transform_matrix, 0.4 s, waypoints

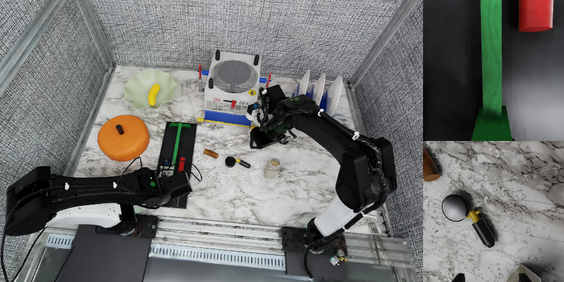R 290 -109 123, 6 29 -96, 53 -82 -22, 40. L 109 188 32, 31 1 -95, 0 -100 -1, 20. Camera -161 22 871, 51 3 -86, 9 -100 1
right matrix: 0.845 0.532 0.058 0.290 0.496 -0.819 0.290 -0.109 0.202 -0.216 -0.955 0.123; gripper: 0.040
left matrix: 0.949 0.002 0.314 0.109 0.000 -1.000 0.007 0.188 0.314 -0.006 -0.949 0.032; gripper: 0.020

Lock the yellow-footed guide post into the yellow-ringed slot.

right matrix: 0.565 0.821 0.083 0.269 0.793 -0.569 0.217 -0.103 0.225 -0.057 -0.973 0.131
left matrix: 0.950 0.000 0.314 0.110 -0.002 -1.000 0.005 0.189 0.314 -0.005 -0.950 0.032; gripper: 0.000
